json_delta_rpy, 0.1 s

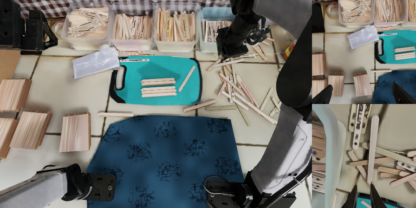R 446 -199 50, 9 1 -100, -95 -31 -8, 18. L 276 271 299, 45 0 -89, -1 -100 0, 92. Camera 53 2 555, 36 4 -93, 6 -100 -2

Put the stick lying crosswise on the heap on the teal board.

{"right": {"position": {"x": 0.7, "y": 0.2, "z": 0.2}, "rotation": {"roll": 0.0, "pitch": -0.2, "yaw": 0.1}}}
